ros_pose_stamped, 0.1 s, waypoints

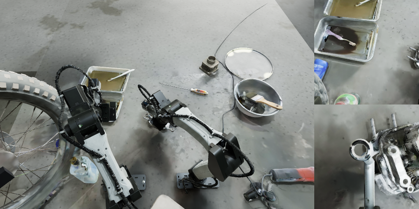R 254 8 156, 32 23 -92, 76 -64 11, 9. L 203 232 371, 70 5 -71, 1 -100 -7, 94. Camera -190 20 968, 56 -1 -83, -3 -100 -1
right_pose: {position: {x: 0.2540, y: 0.0080, z: 0.1561}, orientation: {x: -0.885, y: -0.422, z: -0.197, w: 0.034}}
right_gripper: {position: 0.0090}
left_pose: {position: {x: 0.2028, y: 0.2315, z: 0.3710}, orientation: {x: -0.925, y: 0.010, z: -0.377, w: 0.034}}
left_gripper: {position: 0.0940}

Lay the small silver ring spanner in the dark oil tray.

right_pose: {position: {x: 0.2857, y: 0.0628, z: 0.1688}, orientation: {x: -0.830, y: -0.493, z: -0.256, w: 0.049}}
right_gripper: {position: 0.0000}
left_pose: {position: {x: 0.2032, y: 0.2306, z: 0.3709}, orientation: {x: -0.924, y: 0.010, z: -0.380, w: 0.035}}
